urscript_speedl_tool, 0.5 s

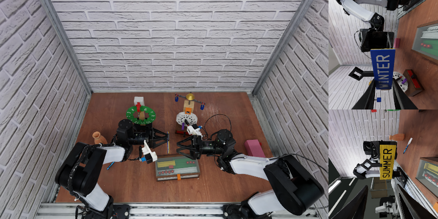R 66 683 330, -100 2 1, 2 100 -2, 60. L 5 699 384, 100 3 3, -3 100 -6, 33. Camera 896, 0 79 62, 100 0 0

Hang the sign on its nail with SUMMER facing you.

speedl(in_tool([0.001, 0.000, 0.000, 0.00, 0.00, 0.00]), a=5) # right
rq_move(92) # right
speedl(in_tool([-0.001, 0.002, -0.001, -0.01, 0.00, 0.00]), a=5) # left
rq_move(180) # left
